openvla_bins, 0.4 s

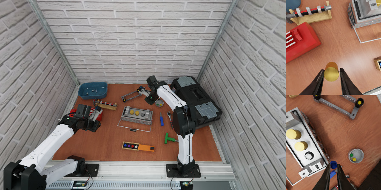R 47 50 929, -22 40 89, 61 -66 44, 15. L -303 193 820, 15 25 96, 90 36 -23, 30. Camera 886, 1 -64 -77

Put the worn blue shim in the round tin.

155 116 159 122 158 174 34 120 136 135 118 123 126 54
